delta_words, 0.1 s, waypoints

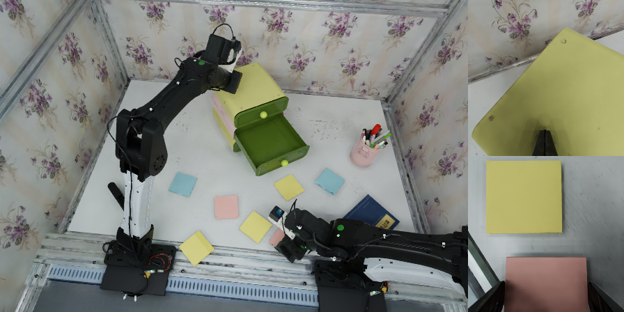R 171 851 273, -36 88 31, 63 -1 78, 75. L 4 635 724, 33 68 65, 89 1 -45, 0. Camera 875, 1 83 56, 100 -2 0

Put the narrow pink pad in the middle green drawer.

R left 4 up 36 away 2 tipaway 1 tipleft 2 close 41 L left 1 down 14 near 4 tipnear 3 tipleft 1 open 1
